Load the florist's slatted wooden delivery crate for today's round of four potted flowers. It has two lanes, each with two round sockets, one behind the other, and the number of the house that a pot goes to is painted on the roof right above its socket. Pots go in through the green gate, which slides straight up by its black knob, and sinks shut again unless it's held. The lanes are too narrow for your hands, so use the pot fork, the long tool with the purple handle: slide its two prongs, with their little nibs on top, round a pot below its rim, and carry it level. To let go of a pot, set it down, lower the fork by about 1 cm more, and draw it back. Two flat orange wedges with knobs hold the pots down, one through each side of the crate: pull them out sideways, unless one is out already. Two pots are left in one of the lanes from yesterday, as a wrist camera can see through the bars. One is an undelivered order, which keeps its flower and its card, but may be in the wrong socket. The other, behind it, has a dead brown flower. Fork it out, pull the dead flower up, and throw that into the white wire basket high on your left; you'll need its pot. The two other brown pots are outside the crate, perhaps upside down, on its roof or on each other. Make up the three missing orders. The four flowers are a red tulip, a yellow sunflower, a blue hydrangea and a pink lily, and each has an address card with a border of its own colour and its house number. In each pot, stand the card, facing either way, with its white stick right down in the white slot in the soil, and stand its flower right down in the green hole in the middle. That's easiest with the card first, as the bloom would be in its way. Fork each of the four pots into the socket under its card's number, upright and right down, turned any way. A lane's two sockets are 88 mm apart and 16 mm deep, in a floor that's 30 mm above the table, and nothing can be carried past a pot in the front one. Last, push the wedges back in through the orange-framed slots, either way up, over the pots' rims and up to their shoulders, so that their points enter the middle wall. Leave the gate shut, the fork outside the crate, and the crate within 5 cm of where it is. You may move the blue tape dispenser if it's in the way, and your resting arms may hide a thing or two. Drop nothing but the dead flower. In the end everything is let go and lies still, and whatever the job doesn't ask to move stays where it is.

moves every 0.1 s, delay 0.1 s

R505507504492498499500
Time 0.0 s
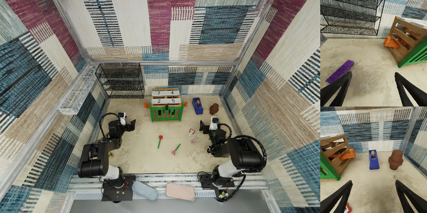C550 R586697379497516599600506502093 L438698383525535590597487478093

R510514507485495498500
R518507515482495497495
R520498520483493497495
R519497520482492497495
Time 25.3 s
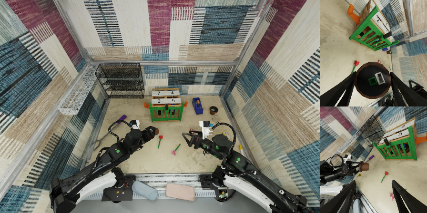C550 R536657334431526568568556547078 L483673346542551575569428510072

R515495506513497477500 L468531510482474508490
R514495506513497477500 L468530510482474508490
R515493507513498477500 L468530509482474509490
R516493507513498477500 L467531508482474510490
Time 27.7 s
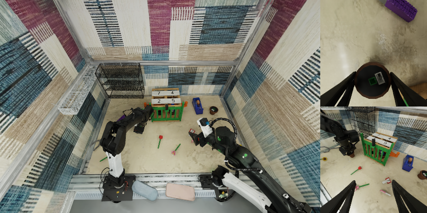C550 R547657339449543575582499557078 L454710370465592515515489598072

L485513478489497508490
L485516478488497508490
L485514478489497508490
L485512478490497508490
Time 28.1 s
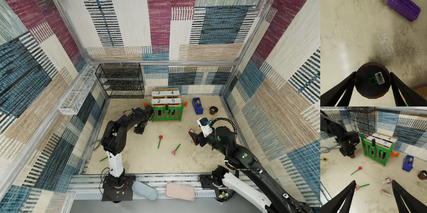C550 R547657339449543575582499557078 L454712370464592514514491599072

L485509478490498507490
L485508478490498507490
L485508478490498507490
L485508478490498507490
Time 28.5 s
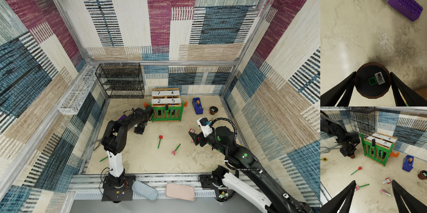C550 R546657339449543575582499557078 L453713370464592513513491599072

L486506480491498507490
L488503484492499506490
L490503487493499505490
L493503490495500504490
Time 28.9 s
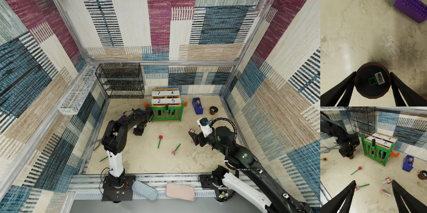C550 R546657339449543575582499557078 L451714367460591508512497599072

L496502493496500503490
L498502495
L499502497
L500502497
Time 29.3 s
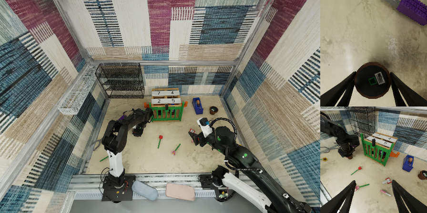C550 R546657339449543575582499557078 L450714366458591506512498599072

L500502498
L500502498
L500502498
L500502498
L500502498
L500502498
L500502498
L500502498
R506506506497498499500 L500502498499500500522
R511511512495496497500 L500502498499500500522
R519515521492498495500 L500502498499500500520
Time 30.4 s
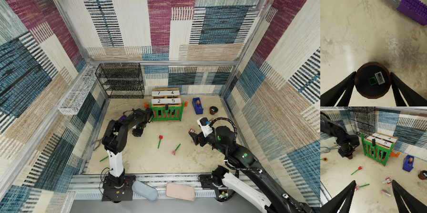C550 R549658342451544575584500555078 L449715364457590503512503599091

R519518521491497494500 L502496504503500498500
R519519521490497495500 L504492508505500497500
R511515510492495497500 L504492508505500497500
R512514511492496497500 L504492508505500497500
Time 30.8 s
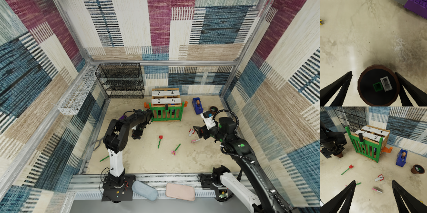C550 R558663352458554573587500549078 L449716363456590501512505599092

R515515513491497496500 L504492508505500497500
R522516520490499496500 L504493507505500498500
R516514512492499497500 L503495506504500498500
R515517511491498497505 L502497504
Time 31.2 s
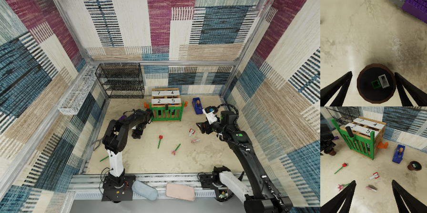C550 R565668360463562569588501547078 L449715364457590504512501599092

R517515512491498497505 L502499503
R523517520489500496500
R526521522488501496500 L503496499
R525522520487501496500 L504493496498500500500
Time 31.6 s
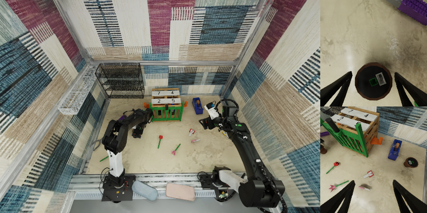C550 R573672367467569565590501544082 L450714365458590505512499599092

R525520519487501497500 L505490494
R526520519487501497500 L505487492497500501500
R527522519486502496500 L506486489496500502500
R526523517486502496500 L506486488496500502500
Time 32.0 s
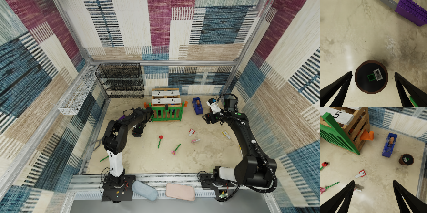C550 R582676377473576558592502540082 L451711366458591506512499599092

R527523517485503496506 L508483490497499501500
R529524516485503496506 L509481492498499501500
R529523515485503496500 L510479494499500500500
R529524514484503496500 L507486493
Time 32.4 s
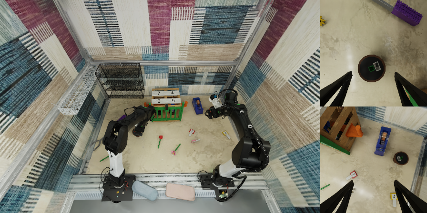C550 R591681387479583551593502536087 L455705366459591508513497599092

R529525513483503496500 L502494490497499501500
R528525511483503496500 L499499490496499501500
R528526509481504496500 L499500491496499501500
R529527508480504497500 L500500492497499501500
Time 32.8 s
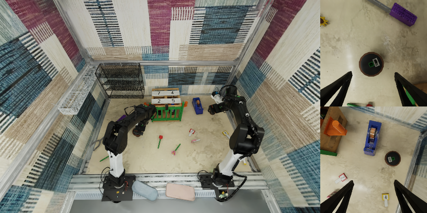C550 R600686397486589543595500532087 L455703366459591507513498599092

R527526506480504497500 L500500493
R526525507483504498505 L500501495
R522523505485503498505 L501501496
R519520505487502499500 L500501498
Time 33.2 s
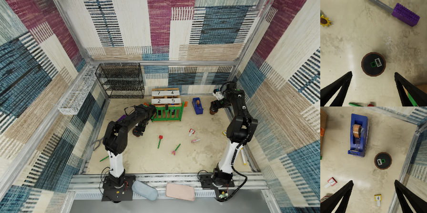C550 R609690407492593535596498527092 L455703364458591505512500599092

R516519503489502499500
R513518499489502500500
R508521493489501501500
R504522491489501502500
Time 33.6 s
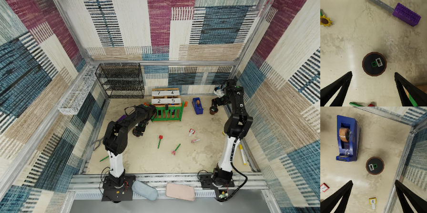C550 R614692413495594534597496526092 L455703364458591505512500599092

R502523488489500502500
R502522489490500502500
R501522490491500502500
R500521491492500503500
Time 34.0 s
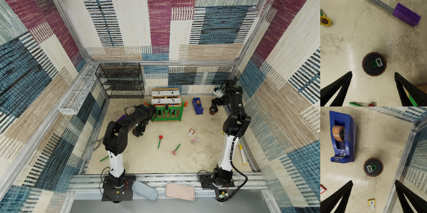C550 R614695413496595531597496525092 L455703364458591505512500599092

R500520492492500503500
R500518492493500502500
R500516491493500502500
R499514489493500503500
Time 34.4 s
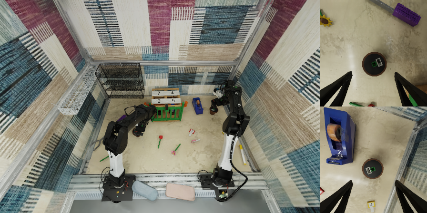C550 R615697414496595530597496525092 L455703364458591505512500599092

R499514489493500503500
R498513489493500503500
R498513489493500503500
R499512490494500503500
R499507492496500502500
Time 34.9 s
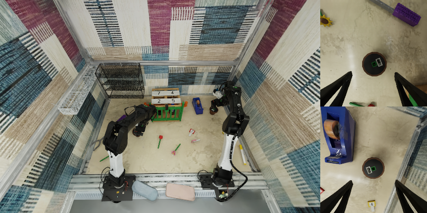C550 R614700413495596526597498525092 L455703364458591505512500599092

R500503495
R499501497
R499501498
R499501498
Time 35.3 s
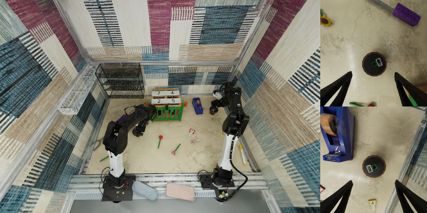C550 R615700412494597525597499525092 L455703364458591505512500599092

hold
hold
R500497501
R500496502
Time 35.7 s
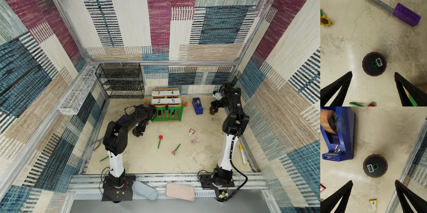C550 R614702411493597523597501525092 L455703364458591505512500599092

R500496502
R500496502
R500496502
R501505508502502499500
R501513515503505499500
R501513514503505499500
R500521511501504500500
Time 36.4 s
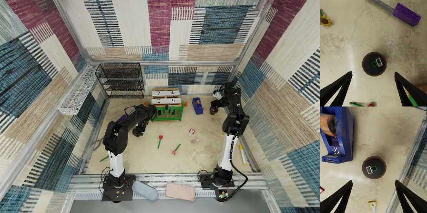C550 R615702414494596527597499524092 L455703364458591505512500599092

R500527508499504500500
R499528508498503500500
R499526508498503499500
R500525506498502499500
